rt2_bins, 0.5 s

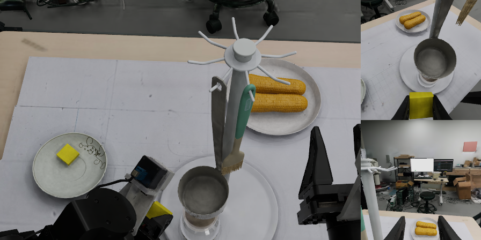R 214 -183 348, 98 11 19, 11 -99 0, 46. L 186 24 167, 61 -50 -61, -61 -79 2, 31. Camera -74 -21 818, 54 3 -84, 5 -100 0

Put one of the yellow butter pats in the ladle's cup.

0 128 128 128 128 128 128 131 125 114 128 124 116 121 180
